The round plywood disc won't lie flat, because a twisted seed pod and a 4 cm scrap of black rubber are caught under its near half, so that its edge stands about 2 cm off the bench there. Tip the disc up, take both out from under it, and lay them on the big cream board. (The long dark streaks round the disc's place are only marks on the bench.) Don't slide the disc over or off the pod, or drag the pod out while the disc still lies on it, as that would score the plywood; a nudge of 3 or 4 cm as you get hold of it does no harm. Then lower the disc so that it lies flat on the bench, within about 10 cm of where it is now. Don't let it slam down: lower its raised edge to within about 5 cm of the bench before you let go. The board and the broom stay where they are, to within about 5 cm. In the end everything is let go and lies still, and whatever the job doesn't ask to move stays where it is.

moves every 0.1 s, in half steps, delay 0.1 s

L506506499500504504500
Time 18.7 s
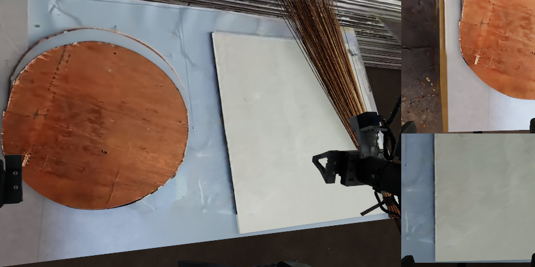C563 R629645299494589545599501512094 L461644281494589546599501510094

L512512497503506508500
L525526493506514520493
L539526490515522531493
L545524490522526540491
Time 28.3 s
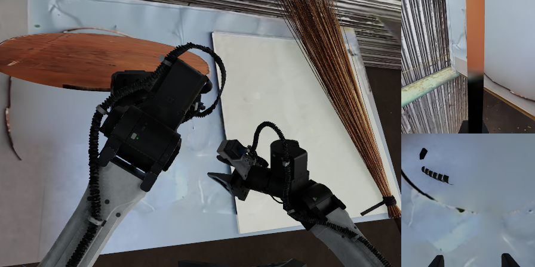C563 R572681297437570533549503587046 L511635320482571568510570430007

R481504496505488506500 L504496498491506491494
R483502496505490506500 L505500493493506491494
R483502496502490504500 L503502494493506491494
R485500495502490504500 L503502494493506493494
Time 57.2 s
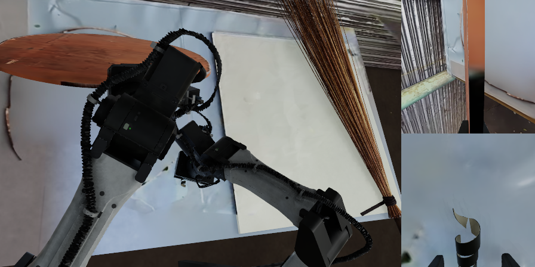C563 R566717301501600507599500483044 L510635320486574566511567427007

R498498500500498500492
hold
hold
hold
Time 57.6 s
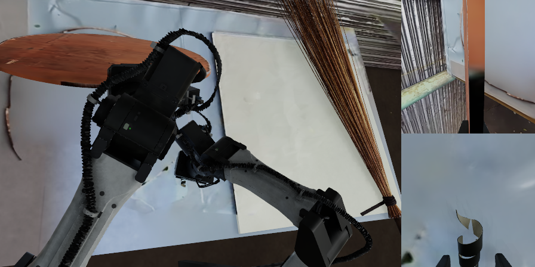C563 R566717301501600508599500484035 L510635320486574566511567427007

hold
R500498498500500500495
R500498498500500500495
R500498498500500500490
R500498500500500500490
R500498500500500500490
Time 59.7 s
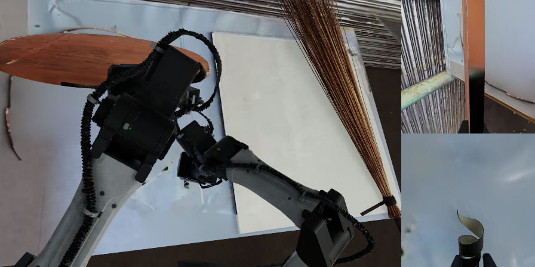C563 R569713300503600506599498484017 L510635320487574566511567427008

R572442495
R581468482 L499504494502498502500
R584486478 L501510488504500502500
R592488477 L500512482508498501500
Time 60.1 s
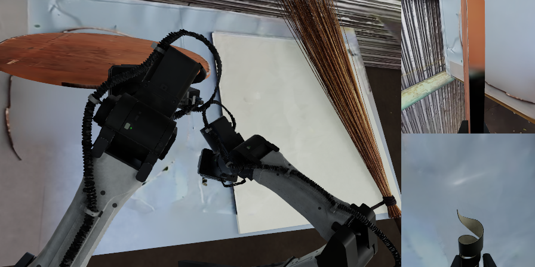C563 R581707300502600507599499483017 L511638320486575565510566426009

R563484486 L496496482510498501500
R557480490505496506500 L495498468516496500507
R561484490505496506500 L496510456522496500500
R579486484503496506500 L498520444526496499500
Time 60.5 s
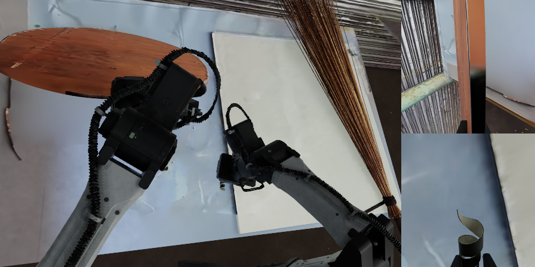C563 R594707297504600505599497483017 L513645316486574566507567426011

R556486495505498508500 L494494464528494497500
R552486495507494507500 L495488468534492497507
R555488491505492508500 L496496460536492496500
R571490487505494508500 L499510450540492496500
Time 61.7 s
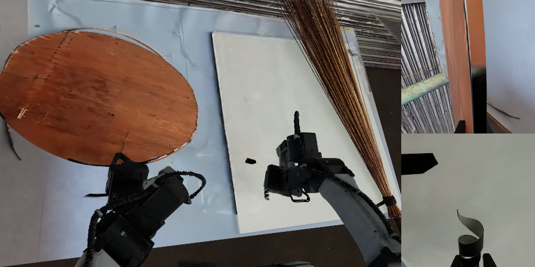C563 R625707292504600503598496483017 L515674294484556581498582443012

R522512504509496507500 L499480488543490490500
R507512509511494507500 L499480492541490488500
R499516512511494507500 L499488492541490486500
R499522508509496507500 L500506484541490488500
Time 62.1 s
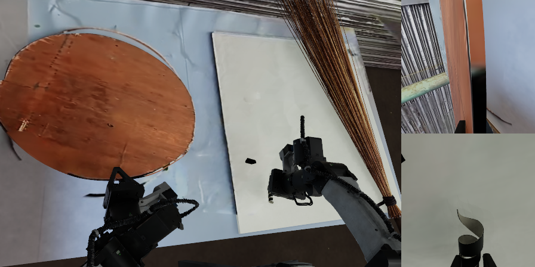C563 R630710292504600503599496484017 L516684289484548586496587451012

R499516508509498507500 L499486492537490488500
R495514509509500507500 L502492496531490487500
R493512509507500507500 L504506498527488487500
R493512507505500508500 L503528492525488489500
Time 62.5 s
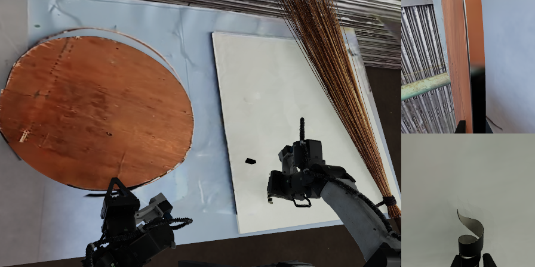C563 R631712292504600505599497484017 L516691286484542590497590458012

R493510507505500508509 L501542490521490490500
R492510505505500508500 L499550488517490492500
R492508503503500508500 L497542490515492492500
R492508503503500508530 L495544492514492495500
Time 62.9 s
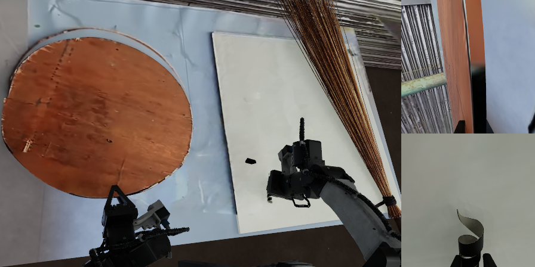C563 R631712292504600506599497485017 L518702283484538591500592462013

R492506503503500508530 L493550493512492495507
R492498503503502508518 L493546495508492497500
R492488499503502506500 L491534495508494497500
R494458497 L490508501504494498507
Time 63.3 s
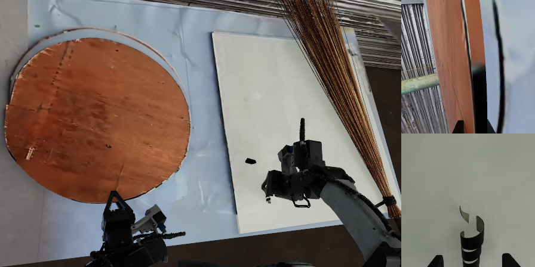C563 R630713292502600506599499484048 L518712282484537592502593463015

R493428495 L488498503498494498500
R496426498 L488492503498494500500
R494410499506500503500 L490490505486494497515
R493406489 L491486509478496496515
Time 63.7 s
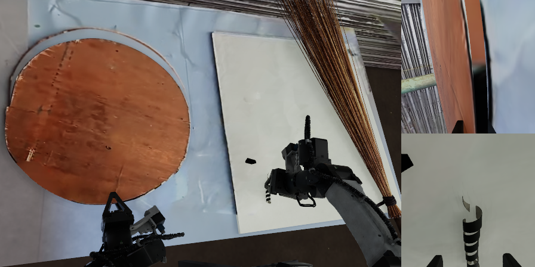C563 R630704293502600508599499484048 L518714281485543589501590457025

R494416484 L493474515481494492509
R494424484 L493482509471494493516
R494438480 L493480509465492491516
R494454482 L493482495461494492514
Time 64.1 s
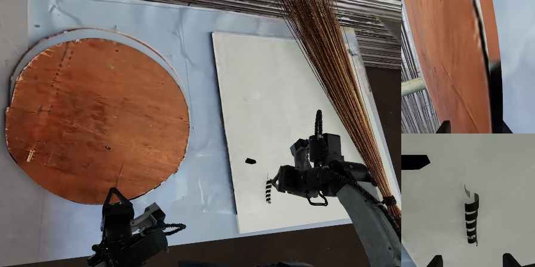C563 R630696292502600507599500484048 L518712283485554583504584446045

R495462490 L498490476461496492506
R495470494 L499488452473496495500
R496472496 L498486440484494498500
R496472500506500501500 L497484450492494499500
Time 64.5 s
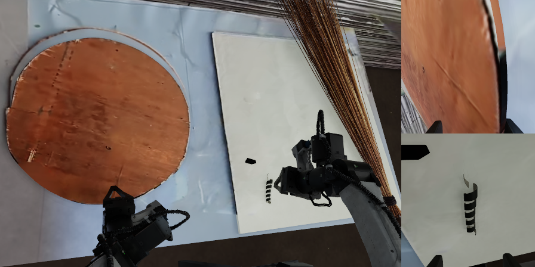C563 R630695290502600505599499484048 L519712278487567573507574433051

R496472502506500501500 L494476458498492498500
R496476502506500501500 L491468469502490498500
R496486500 L495462472504490498500
R498496498 L496460480506490497500
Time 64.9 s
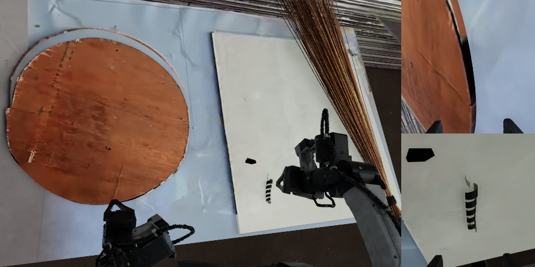C563 R630691291501600508599500484048 L519712271487571570505571429051

L497456488510490495500
L498456498512490495500
L498454502514490495500
L498452504514490495500
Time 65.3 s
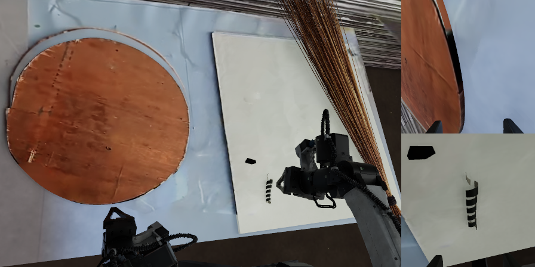C563 R629691290501600508599500484048 L519711268486572568505569428051

L500448504516492494500
L500446504516492494500
L499450508516492496500
L497454512516492496500
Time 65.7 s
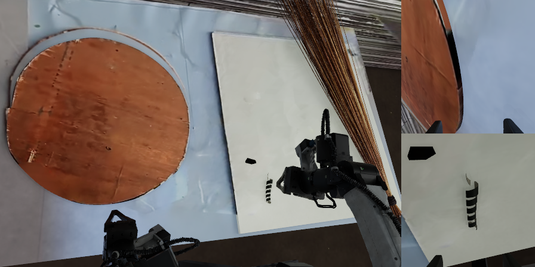C563 R629691291501600508599500484048 L520710266487572568506569428051

L495458515516490496500
L495458515516492496500
L498458516518492496500
L500458516518492496500
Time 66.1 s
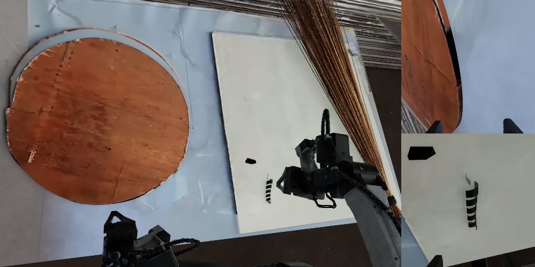C563 R629691291501600508599500484048 L520708266486572568507570428051

L500462516516494496500
L497474512512494499500
L495488507506496501500
L494496503
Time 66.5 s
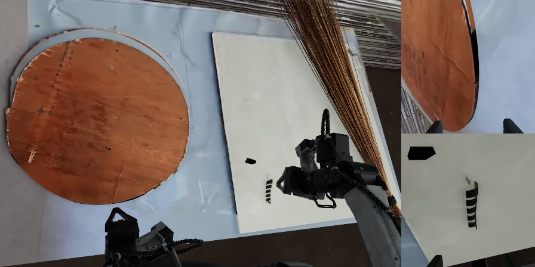C563 R629691291501600508599500484048 L520704268485568572510573433051

L498500502
hold
hold
hold
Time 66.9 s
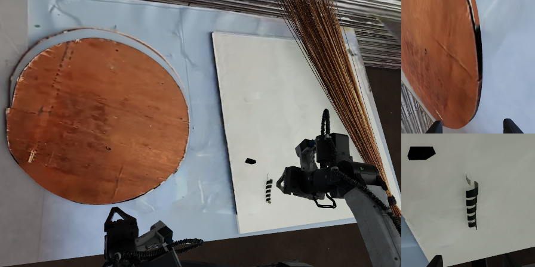C563 R629691291501600508599500484048 L520704268485567572510574433051

hold
hold
hold
hold
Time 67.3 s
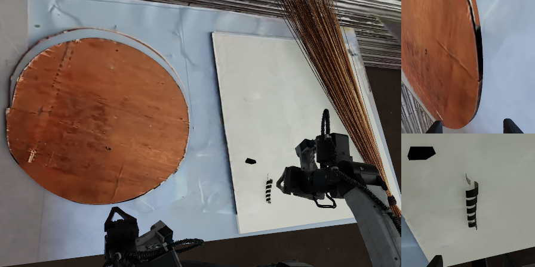C563 R629691291501600508599500484048 L520704268485567572510574433051

hold
hold
L500504498
L500504498
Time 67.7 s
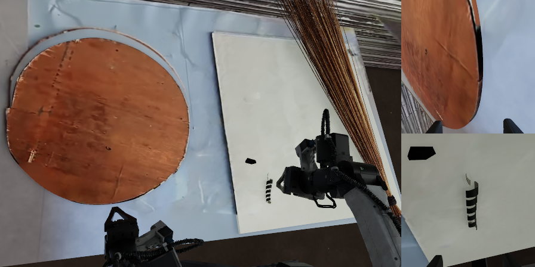C563 R629691291501600508599500484048 L520704268485567572510574433051

hold
hold
hold
hold
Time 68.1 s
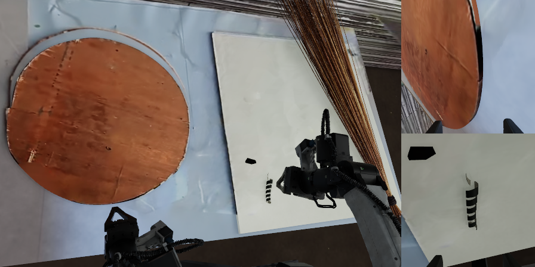C563 R629691291501600508599500484048 L520704268485567572510574433051

done
